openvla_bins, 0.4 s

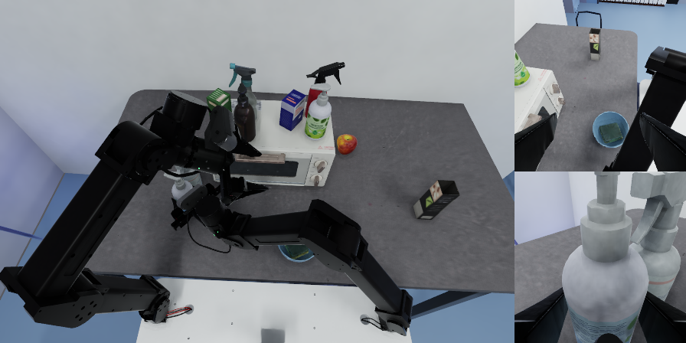R -214 66 857, -69 -41 60, 70 -58 41, 58. L 2 -3 576, 84 21 50, 12 82 -55, 79. Camera 845, 1 -56 -83

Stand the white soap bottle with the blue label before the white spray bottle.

121 132 140 127 127 125 47 128 128 128 128 128 128 222
